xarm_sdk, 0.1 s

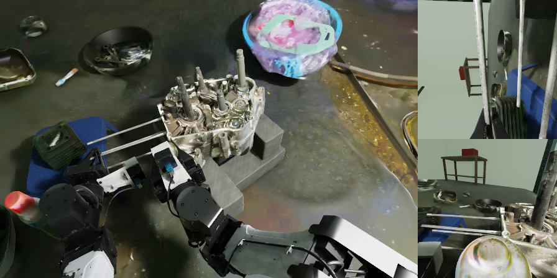R 306 147 243, 87 50 5, 49 -87 8, 45. L 316 315 221, 98 20 -8, -7 -2 -100, 7. Camera -15 -7 738, 58 10 -81, 6 -99 -8
right.set_servo_cartesian([305.6, 146.6, 242.7, 58.3, -84.7, 151.5])
right.set_gripper_position(405)
left.set_servo_cartesian([316.1, 314.8, 221.4, -94.4, -0.4, -78.6])
left.set_gripper_position(62)

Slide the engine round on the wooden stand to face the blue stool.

right.set_servo_cartesian([317.0, 154.5, 243.7, 57.4, -84.7, 153.0])
right.set_gripper_position(0)
left.set_servo_cartesian([318.9, 316.3, 232.0, -92.4, 0.4, -79.1])
left.set_gripper_position(36)
